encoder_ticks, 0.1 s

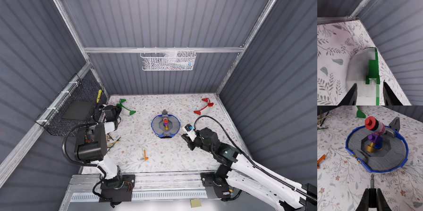R joints 41 48 31 -17 -2 -1, 215 -103 154, 59 58 -56, 70 -72 -1, 12. L joints 10 103 49 30 0 -54, 486 394 112, 90 18 -40, 43 -52 74, 36. Camera -59 56 792, 64 -1 -77, -2 -100 -1
2518,2597,2397,1853,2025,2036,12,2165,3217,2605,2385,2047,1431,36

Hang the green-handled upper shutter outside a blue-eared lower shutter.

2518,2597,2397,1853,2025,2036,0,2163,3259,2642,2402,2052,1429,36
